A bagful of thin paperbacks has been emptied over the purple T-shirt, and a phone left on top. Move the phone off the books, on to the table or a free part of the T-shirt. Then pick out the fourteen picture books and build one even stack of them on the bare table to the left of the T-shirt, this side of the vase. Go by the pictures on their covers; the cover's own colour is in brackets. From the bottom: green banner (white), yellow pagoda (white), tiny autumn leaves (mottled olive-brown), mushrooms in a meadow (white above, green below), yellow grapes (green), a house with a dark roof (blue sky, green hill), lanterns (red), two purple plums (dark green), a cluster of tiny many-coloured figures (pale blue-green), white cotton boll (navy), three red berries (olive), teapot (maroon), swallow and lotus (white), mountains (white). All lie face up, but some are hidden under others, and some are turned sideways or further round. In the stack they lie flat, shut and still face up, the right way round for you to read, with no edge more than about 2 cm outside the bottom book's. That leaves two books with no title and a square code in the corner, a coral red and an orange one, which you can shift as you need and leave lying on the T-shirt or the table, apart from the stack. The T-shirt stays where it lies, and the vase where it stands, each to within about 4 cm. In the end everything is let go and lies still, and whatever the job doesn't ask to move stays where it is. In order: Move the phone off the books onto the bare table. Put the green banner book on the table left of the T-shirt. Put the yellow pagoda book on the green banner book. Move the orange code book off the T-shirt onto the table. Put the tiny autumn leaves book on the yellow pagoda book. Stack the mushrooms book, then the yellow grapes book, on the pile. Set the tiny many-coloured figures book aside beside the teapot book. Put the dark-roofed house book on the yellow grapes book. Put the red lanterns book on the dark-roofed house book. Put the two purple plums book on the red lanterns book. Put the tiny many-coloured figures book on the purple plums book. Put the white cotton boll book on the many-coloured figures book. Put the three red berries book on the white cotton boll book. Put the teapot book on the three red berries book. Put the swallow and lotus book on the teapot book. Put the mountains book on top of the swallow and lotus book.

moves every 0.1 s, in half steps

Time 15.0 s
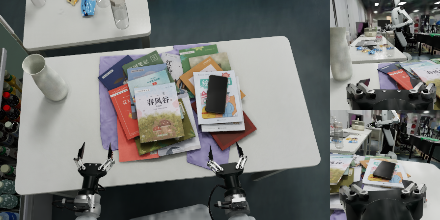C570 R553755310492526596599489511090e584730152 L442752311504523597600499496090e433744148

R499502518 L492500499499504506460
R497502536500504502500 L484502499498508510460
R494504576499508504500e513570588 L460504497498518522460
R491508608499510506500e512588624 L444506494498526532469
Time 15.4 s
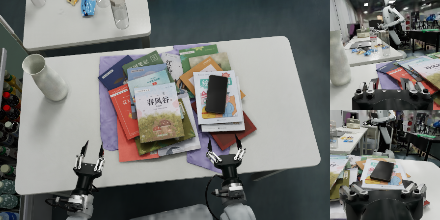C570 R553756318496528596599490507090e584737160 L440752311510524596599506488049e426741148

R487506628501512504500 L428508495499526540481
R492510631499516506500 L426510495501526541491
R497516626496520509500e458564641 L422510494502524543500
R504518621498522512500e467546638 L420512492504522543500
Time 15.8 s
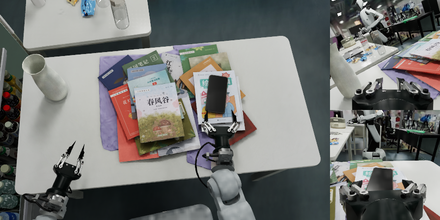C570 R553759346507529595600496493090e576754190 L425752310523528593586538467031e406727148

R500516600499516508500 L418512491506518544500
R500516579497514506500 L414514492508512546500
R501512553497510504500e496508566 L414514492508506546500
R502508533497508504500e523502551 L412512492510502547500
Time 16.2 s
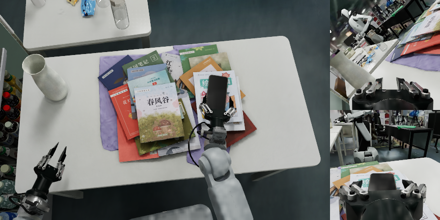C570 R553762360515531594599500484090e571758207 L409754308521529593565567465031e398719148

R499502516 L414510492510494547500
R495498507 L414510491510486547500
Re538494515 L423508490509482542500
Re549492519 L425510490505478540500
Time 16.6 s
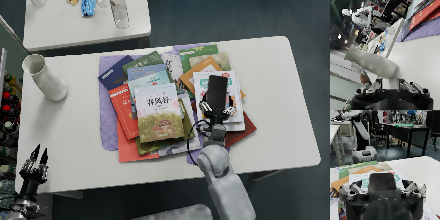C570 R553762362516532593599500483090e576758211 L391755307502526597542588476031e399717146

R498498502 L430508493503474539500
L436510492503472539500
Re549488519 L446506494502474535500
Re562486526 L448506495500474533500
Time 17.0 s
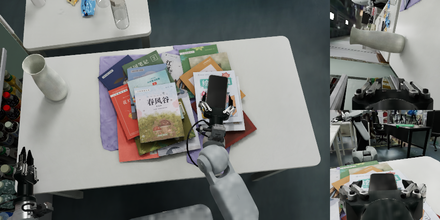C570 R553762362516531594599500483090e581757213 L377757306475521594519597483031e401720146

L456504498499478526500
L468506498498482520500
Re541488520 L478502500499488514500
Re549484523 L488504500499494506500
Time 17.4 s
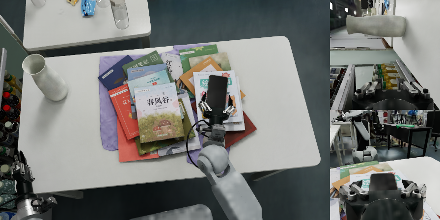C570 R553762362516531594599500483090e586755215 L371757305462518591508598484031e402723149

R504498503 L494502499
hold
hold
hold
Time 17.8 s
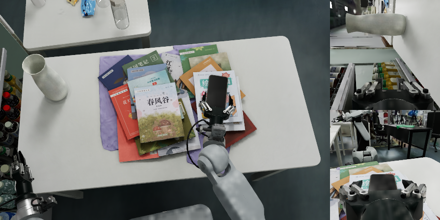C570 R553762362516531594599500483090e588754217 L370757305461518590508598484031e402723149

hold
hold
hold
hold
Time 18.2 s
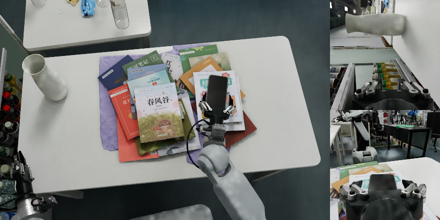C570 R553762362516531594599500483090e589754217 L370757305461518590508598484031e402723149

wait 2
R501514506
R503528515
R504522511
R504518511e518492511
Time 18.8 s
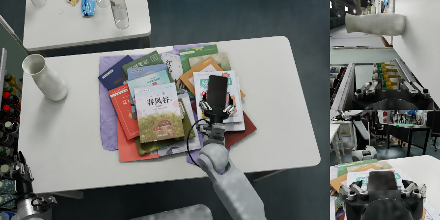C570 R554766364516532594599500483090e589754218 L370757305461518590508598484031e402723149

R502518513502498500500e520492514
R504522513
R501516506
R500510502
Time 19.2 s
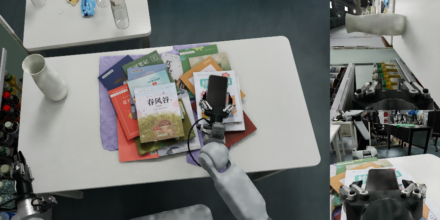C570 R554769366515531594599501484090e591753220 L370757305461518590508598484031e402724149

R498510500
R498512500
R498516498
R498516498
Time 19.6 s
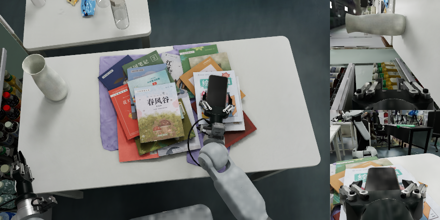C570 R554771366515531594599501484090e591753220 L370757305461518590508598484031e402724149

R498518498
R498512498500500502470
R496506497500500502470
R498504498498500500479
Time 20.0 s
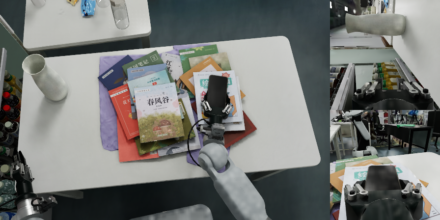C570 R554772366515530594599501484078e591753220 L370757305461518590508598484031e402724149

R498504498498500500483
R498504498498500500483
R498504498500500500483
R498504498
R498504498
R498504498
R498504498
hold
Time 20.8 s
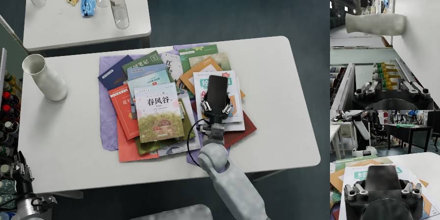C570 R554772366516530594599501483078e591753220 L370757305461518590508598484031e402724149

hold
R500488498
R500474500
R524452490
R552430481502498500490
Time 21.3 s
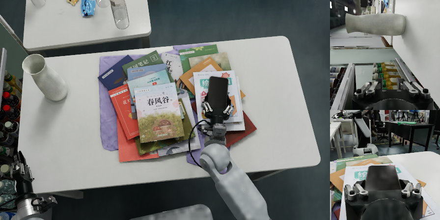C570 R556769363514533593599500485078e594752217 L370757305461518590508598484031e402724149

R587442469
R603464460506496499490
R613484451
R616480452504498499490
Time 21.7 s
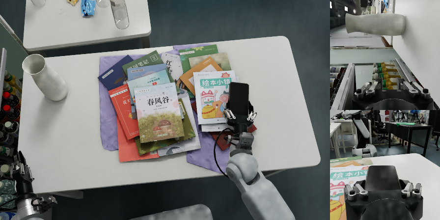C570 R576766354512533594599501488078e610743205 L370757305461518590508598484031e402724149

R612480453504496499490
R614484454505496497490
R610498455
R608508455502496498490
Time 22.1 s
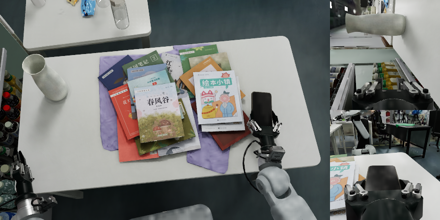C570 R598767344508532594600501491078e622729190 L370757305461518590508598484031e402724149

R610516455
R616516456503498496490
R612516455503496496490
R616518454
